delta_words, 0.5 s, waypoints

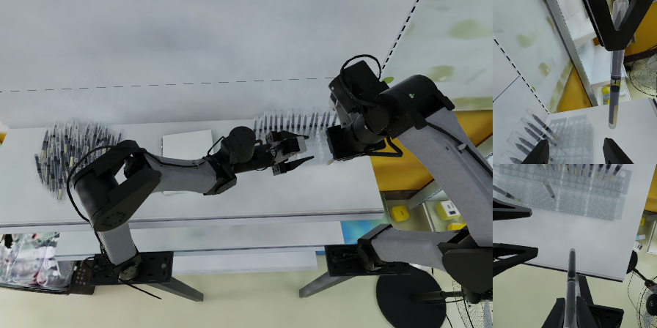R 201 579 336, -4 96 27, 97 -3 23, 11. L 134 641 377, 96 10 26, 20 37 -91, 47. Camera 831, -2 89 46, 100 2 0

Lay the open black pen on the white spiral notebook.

R left 11 up 7 away 18 tipaway 4 tipleft 3 close 11 L down 4 away 1 tipaway 0 open 1
